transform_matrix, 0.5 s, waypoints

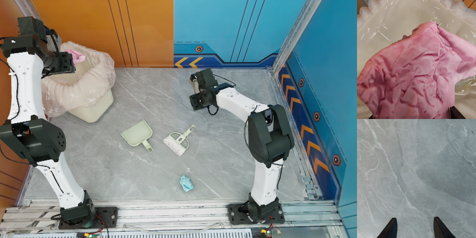R 458 -112 89, 49 20 -85, 38 -92 0, 42. L 479 397 279, 55 6 -83, 13 -99 2, 62. Camera -110 1 851, 53 -3 -85, -3 -100 2
right matrix: 0.785 0.382 0.487 0.458 0.326 -0.924 0.200 -0.112 0.527 0.002 -0.850 0.089; gripper: 0.042
left matrix: 0.826 0.132 0.547 0.479 0.120 -0.991 0.056 0.397 0.550 0.019 -0.835 0.279; gripper: 0.062

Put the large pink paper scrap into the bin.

right matrix: 0.785 0.382 0.488 0.458 0.326 -0.924 0.199 -0.112 0.527 0.003 -0.850 0.089
left matrix: 0.789 0.119 0.603 0.480 0.095 -0.993 0.073 0.397 0.607 0.000 -0.794 0.303; gripper: 0.058
